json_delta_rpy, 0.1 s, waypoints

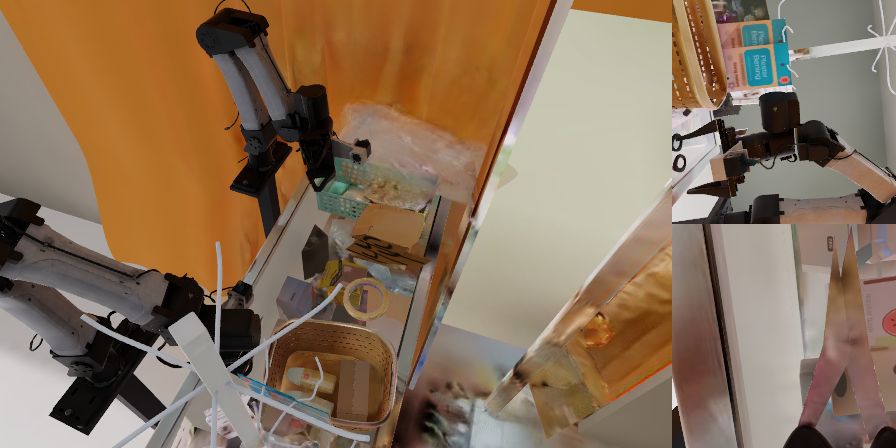R 196 -189 27, -3 28 -96, 100 -6 -5, 93. L 241 147 203, 34 -94 5, -15 0 99, 60. Camera 519 -435 820, -24 60 -77, 93 37 0

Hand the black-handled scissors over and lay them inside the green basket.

{"right": {"position": {"x": 9.7, "y": -2.5, "z": 3.8}, "rotation": {"roll": 0.0, "pitch": -0.2, "yaw": 0.0}, "grip": 0.99}, "left": {"position": {"x": 0.0, "y": 0.1, "z": 0.3}, "rotation": {"roll": -0.1, "pitch": 0.0, "yaw": 0.3}}}
